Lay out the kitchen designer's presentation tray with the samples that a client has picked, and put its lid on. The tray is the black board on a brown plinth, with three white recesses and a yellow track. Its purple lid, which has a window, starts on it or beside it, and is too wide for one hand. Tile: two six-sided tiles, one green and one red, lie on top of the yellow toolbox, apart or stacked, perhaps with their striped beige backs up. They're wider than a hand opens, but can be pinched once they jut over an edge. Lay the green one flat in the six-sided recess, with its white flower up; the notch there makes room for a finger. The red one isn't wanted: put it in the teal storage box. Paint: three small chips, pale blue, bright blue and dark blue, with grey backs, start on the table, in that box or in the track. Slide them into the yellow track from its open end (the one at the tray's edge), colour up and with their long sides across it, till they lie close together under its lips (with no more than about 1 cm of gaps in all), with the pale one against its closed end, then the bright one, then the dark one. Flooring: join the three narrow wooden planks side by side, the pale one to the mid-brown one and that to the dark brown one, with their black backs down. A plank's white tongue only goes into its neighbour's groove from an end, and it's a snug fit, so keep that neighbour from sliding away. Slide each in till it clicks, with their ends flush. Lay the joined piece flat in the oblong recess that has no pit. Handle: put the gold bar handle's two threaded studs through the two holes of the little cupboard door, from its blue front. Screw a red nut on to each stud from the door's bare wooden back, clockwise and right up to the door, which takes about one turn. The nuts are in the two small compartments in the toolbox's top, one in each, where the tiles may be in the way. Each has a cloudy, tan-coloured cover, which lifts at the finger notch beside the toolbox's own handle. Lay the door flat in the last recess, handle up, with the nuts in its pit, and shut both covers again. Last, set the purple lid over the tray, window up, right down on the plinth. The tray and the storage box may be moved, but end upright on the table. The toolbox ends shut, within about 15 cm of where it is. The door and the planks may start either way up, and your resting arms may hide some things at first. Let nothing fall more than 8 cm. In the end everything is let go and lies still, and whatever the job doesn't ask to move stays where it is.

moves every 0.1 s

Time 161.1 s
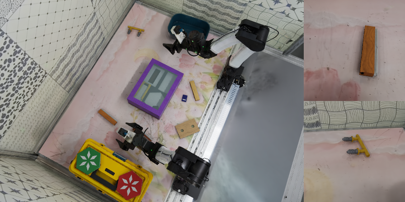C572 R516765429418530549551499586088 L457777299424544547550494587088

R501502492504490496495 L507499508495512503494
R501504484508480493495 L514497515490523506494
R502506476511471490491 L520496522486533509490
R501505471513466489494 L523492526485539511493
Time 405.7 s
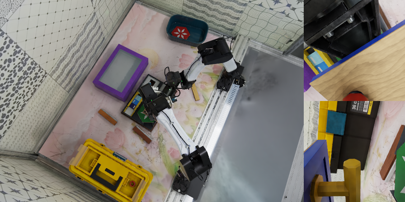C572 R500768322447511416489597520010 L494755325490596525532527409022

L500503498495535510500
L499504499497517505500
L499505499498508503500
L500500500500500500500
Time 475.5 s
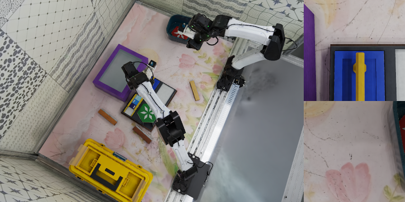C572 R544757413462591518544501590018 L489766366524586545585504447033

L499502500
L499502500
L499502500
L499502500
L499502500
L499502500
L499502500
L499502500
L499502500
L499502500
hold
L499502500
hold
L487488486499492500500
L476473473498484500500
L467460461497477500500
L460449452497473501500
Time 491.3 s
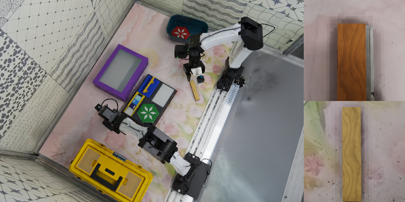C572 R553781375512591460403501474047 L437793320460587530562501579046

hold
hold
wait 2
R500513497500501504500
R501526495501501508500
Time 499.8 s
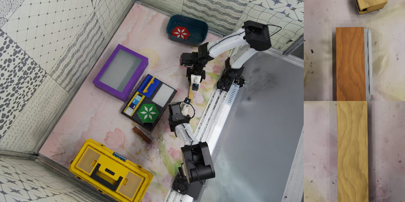C572 R554792371494592462401500514023 L535793327521587545590500456030

R499501499
hold
hold
hold
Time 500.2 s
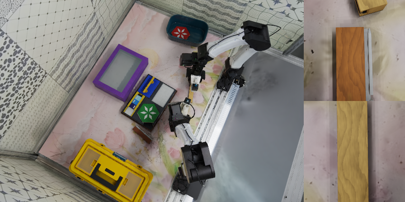C572 R554793370495592462401501515023 L535793327521587545590500456030

hold
R500501500
R499502500499500499490
R500504500
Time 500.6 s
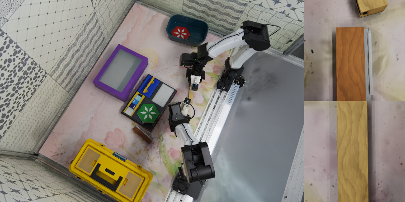C572 R554793370496592461401502515023 L535793327521587545590500456030

R500504500
R499503500
R499504500500499499490
R500504500
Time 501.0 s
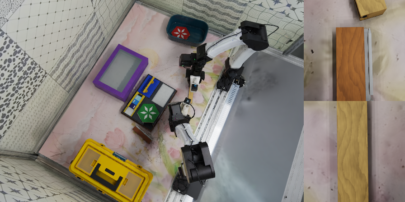C572 R554794370496592460401502515023 L535793327521587545590500456030

R501503501
R500500500500500500490
R500500500
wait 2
R499500499500499501490
R499500497
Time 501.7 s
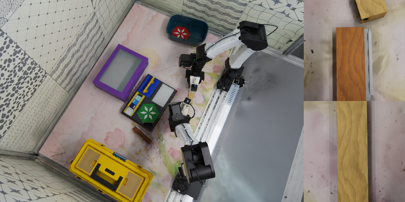C572 R554794369496591458401503515023 L535793327521587545590500456030

R498500496500497502490
R498501495500497502490
R498501496
R499501498
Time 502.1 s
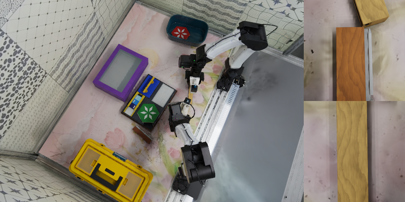C572 R553794368496591458401501513023 L535793327521587545590500456030

hold
hold
hold
hold
R501500499500498500490
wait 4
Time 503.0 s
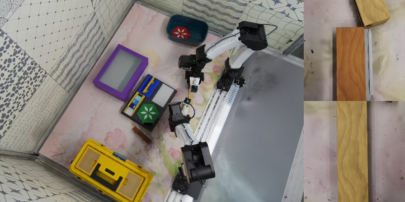C572 R553794368496591458401501512023 L535793327521587545590500456029

R499500499500498501490
R497500497500498502490
R496500495500498503490
R494500495500497504490
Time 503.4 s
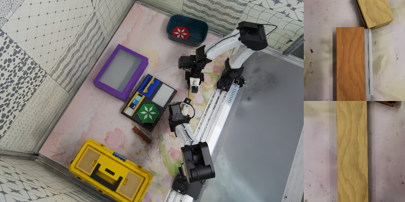C572 R553795367496591458400500510023 L535793326521587545590500456029

R495500497500498503490
R496500497
R497500498
R500500500500500500490
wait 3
R498500500500501500490
R498500500500503500490
R498500500500504499490
R499500500500505498490
R499500500500505498490
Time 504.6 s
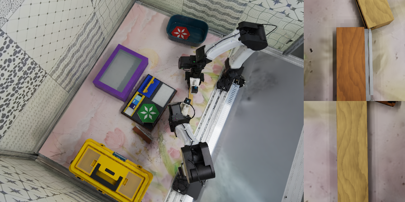C572 R553795366496591458401501511023 L535793326521587545590500456029

R499500500500504499490
R499500500500503499490
hold
hold
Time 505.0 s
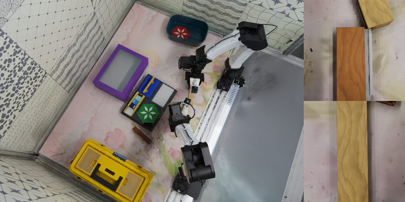C572 R553795366497591458401502512023 L535793326521587545590500456029

R499500501
R499500502500503500490
R498500502
R498500502
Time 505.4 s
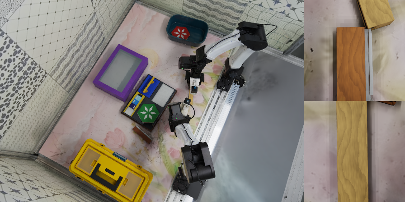C572 R553795366497591458401503513023 L535793326521587545590500456029

R498500502
R498500502
R498500502
R498500502
R498500501
R498500501
R498500501500501500490
R498500501500502500490
R498500501500504499490
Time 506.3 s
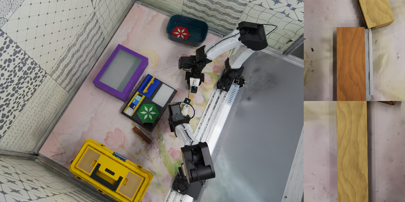C572 R554795366497590458401504514023 L535793326521587545590500457029

R498500501500505499490
R498500501500504499490
R498500501500503499490
R498500501
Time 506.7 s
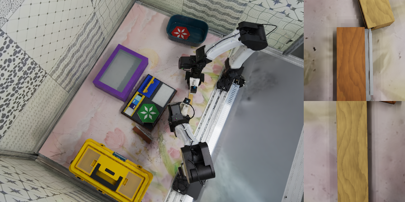C572 R554794366497590457401504516023 L535793326521587545590501457029

R498500501
R498500501
hold
R498500501
R498500501
R498500501
R498500501
R498500501
R498500501
R499499502500503499490
R500498503500504499490
R500498503500503499490
R500498503500503499490
R501499502
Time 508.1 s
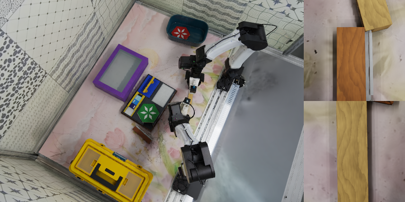C572 R554794366497590457402505518023 L535793327521586546590501457029

R501499502 L501500498
R500499502 L501500498
R500499502 L501500498
R500499502 L501500498
R500499502 L501500498
R500499502 L501500498
R500499502 L501500498
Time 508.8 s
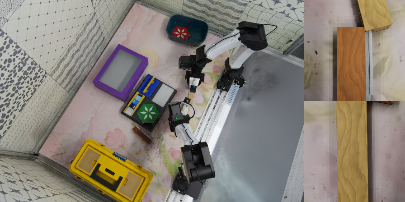C572 R554794367497590457402506519023 L535793327521586546590501457029

R499499502 L501501498
L501501497
L501501497
L501501497
L501501497
L501501497
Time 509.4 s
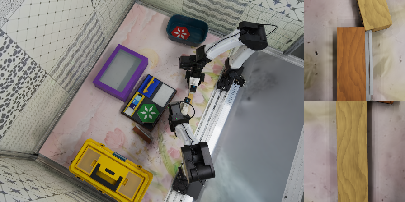C572 R554794367497590457402506520023 L535793327521586546590501457029

L501501497
L501501498
L500501498
hold
hold
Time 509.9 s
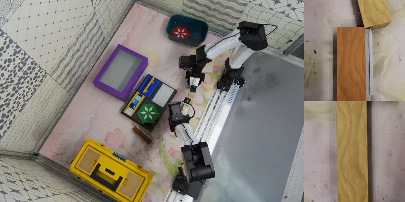C572 R554794367497590457402507520023 L535793327521587545590500457029

R498499500
hold
R501499498 L496500502
R502499497 L495500502
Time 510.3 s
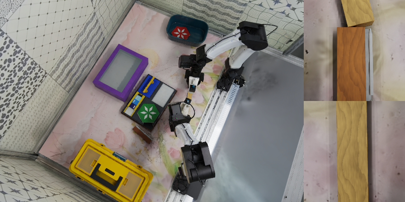C572 R553794368495591458402504520023 L536793326523587544590498456029

R503499497499500499490 L495500502
R503499497499501498490 L495500502
R503499498499503497490 L496500502
R503500498499504496490 L496500502
R503500498499503497490 L496500502
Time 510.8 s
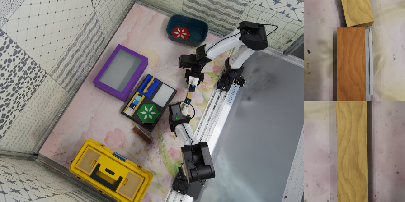C572 R553794368495591458403505523023 L536793326522587544590499456029

R503500498499502498490 L497500501
R503500498
R503500498
R503500498
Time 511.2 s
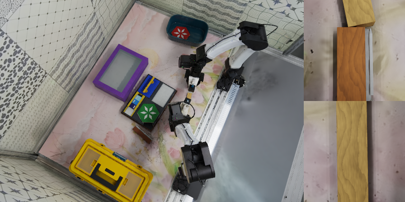C572 R553794368495591458403506524023 L535793327521587545590500456029

R503500498
R503500498
R503500498
R502500498
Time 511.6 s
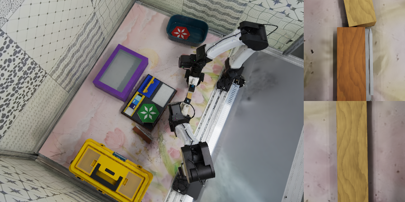C572 R553794367495591458403506525023 L535793327521587545590500456029

R502501498
R501501499
R501501499
R501501499
R501501499
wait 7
R502501499
R503500498500499498490
R504500498
R504500498
R504500498
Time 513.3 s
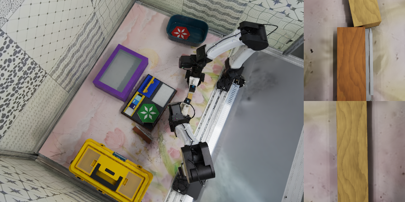C572 R554794367496591458403507524023 L535793326521587545590500456029

R503500499
R503500499
R502499499
R502499500
hold
R500500500
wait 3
R501500499
R502500498
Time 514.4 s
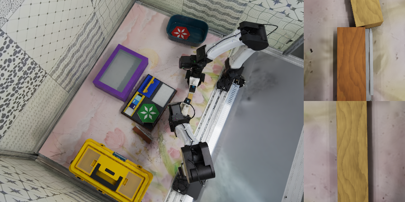C572 R554794367497591458403508524023 L535793326521587545590500456029

R502500499
R502500499
R502500499
hold
R502500499
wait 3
R503500498499498499490
R504500497
R504500497
R504500497
R504500498
R504500498
R504500497
R504500498
R504500498
R504500498
R505500497500497498490
R507500496500496498490
R506500496500497498490
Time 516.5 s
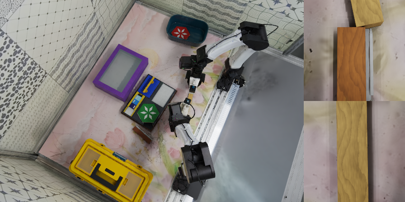C572 R554794367497591458403508524023 L535793326522587545590500456029

R500500500500500500490
hold
R500500501
R500499502
R500499501
R501499504500499500490
R502498507
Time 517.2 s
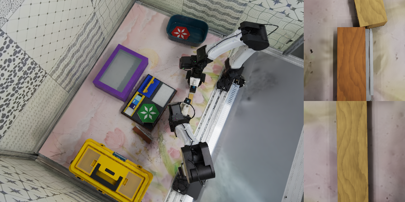C572 R555794366499591458403509523023 L535793327521587545590501456029

R500497508501497503490
R498496509502496506490
R498495510503495507490 L500501498
R498495511504495507490 L500502497
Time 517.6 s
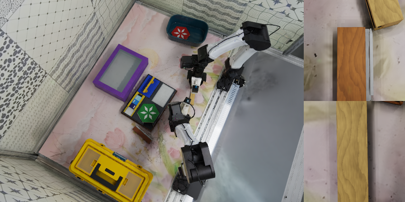C572 R556793367498591458402506518023 L535792328521586547590502456029

R497498511504497505490 L501502496
R497500510503500504490 L501502496
R497501510503501502490 L501502496
R496501510503502502490 L500502496
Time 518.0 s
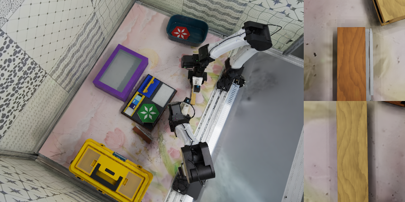C572 R557792367498591458401504514023 L535792327521586546590501456029

R495500510503503502490 L501502497
R495500508503502502490 L500501498
R496500506503501502490
R497501504
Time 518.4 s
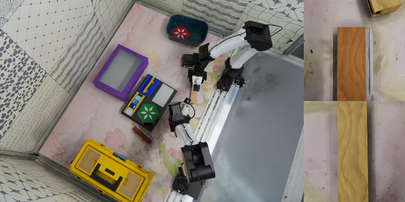C572 R556792369496591459401503515023 L535793327522587545590500456029

R497501503
R497500502
R498500501
hold
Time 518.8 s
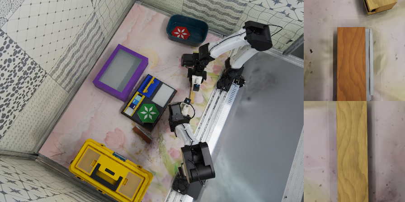C572 R556792369496592461401502515023 L535793326522587545590500456029

hold
hold
R498501499
R498503499
R498505499
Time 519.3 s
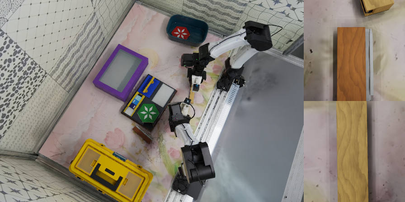C572 R555792369494592461401500515023 L535793326522587545590500456029

R498506499
R500508499500500497490
R501509499500500496490
R502508499500500497490
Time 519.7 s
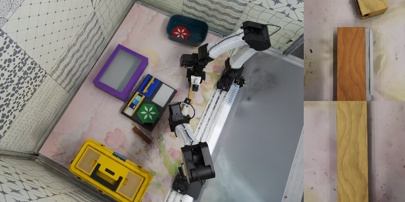C572 R554794369495592461401501515023 L535793326522587545590500456029

R501505499
R501504500
R502504500
R502504499
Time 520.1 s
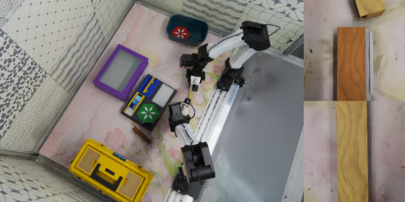C572 R554794369494592461401500515023 L535793326522587545590500456029

R503504499
R500500500500500500490
R500500500
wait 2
R499500499500499501490
R498500497
R498500495500497502490
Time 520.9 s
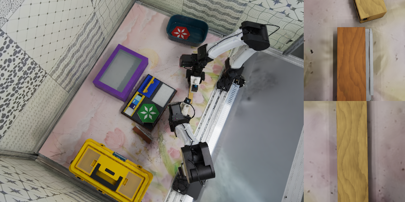C572 R553794369494591460401500515023 L535793327522587545590500456029

R498500494500497502490
R498500495
R499501497
R500501498
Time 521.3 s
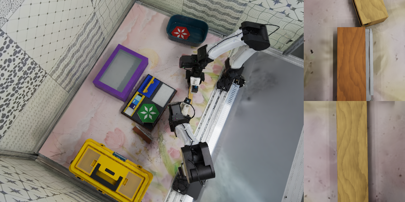C572 R553794368493591460401498513023 L535793327522587545590500456029

hold
R501501498
R501501498
R501501498
R501500499
hold
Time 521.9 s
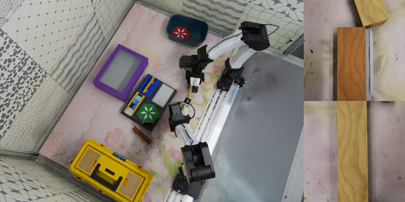C572 R553794367493591460401498512023 L535793327522587545590500456029

hold
R501500500500499500490
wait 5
R501500500500498500490
R501500500501497501490
R501500500501497501490
hold
hold
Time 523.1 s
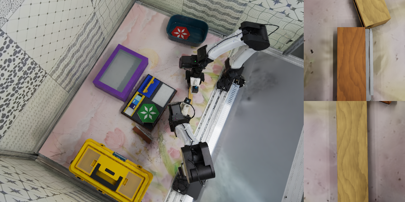C572 R552794367493591460401497511023 L535793327522587545590500456029

hold
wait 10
R501500501500502499490
R501500501500503498490
R501500501499504498490
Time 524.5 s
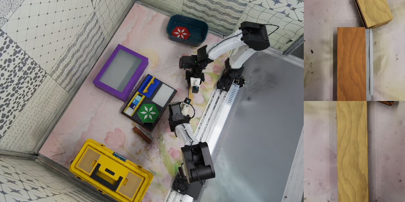C572 R553794367493591460401497510023 L535793327522587545590500456029

R501500500499505498490
R501500500499504498490
R500500501500503498490
hold
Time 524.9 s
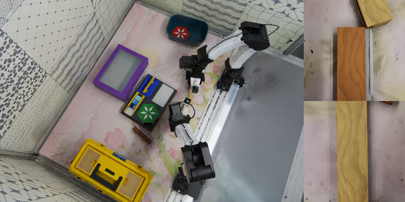C572 R553794367494591460401498511023 L535793327522587545590500456029

hold
R499500501500503499490
R499500501499504499490
R498500501499504499490
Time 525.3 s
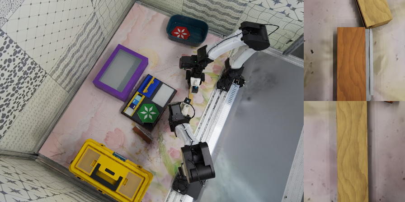C572 R553794367495591460401500513023 L535793327522587545590500456029

R498500500500504499490
R497500500500503500490
R497500500
R496500501
